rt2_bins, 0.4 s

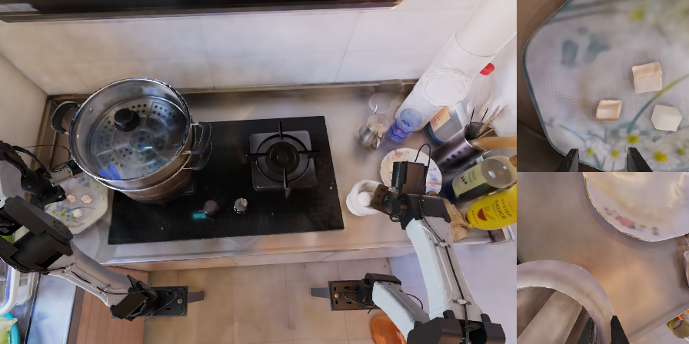R 248 -371 131, 33 -21 -92, -47 -88 3, 12. L 316 607 74, 6 6 -100, -78 -62 -8, 37. Camera 28 5 924, 37 -2 -93, -3 -100 0

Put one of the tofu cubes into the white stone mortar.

0 143 166 132 129 132 223 255 128 128 128 128 128 128 156
